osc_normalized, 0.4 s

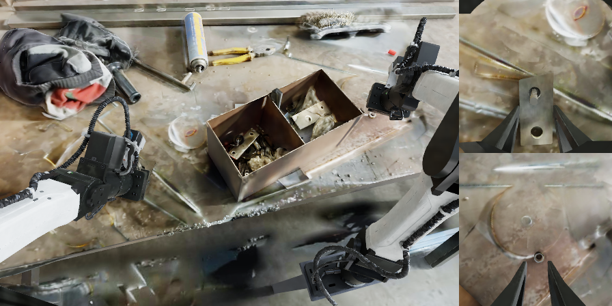R 374 -542 48, 38 -24 -89, -52 -85 0, 31. L 315 125 24, 41 -24 -88, -47 -88 2, 52. Camera 3 -6 700, 43 -14 -89, -23 -97 4

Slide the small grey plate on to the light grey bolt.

[-0.004, -0.005, -0.037, 0.000, 0.000, 0.000, 0.21, -0.006, -0.006, 0.008, -0.014, 0.005, 0.007, 0.12]
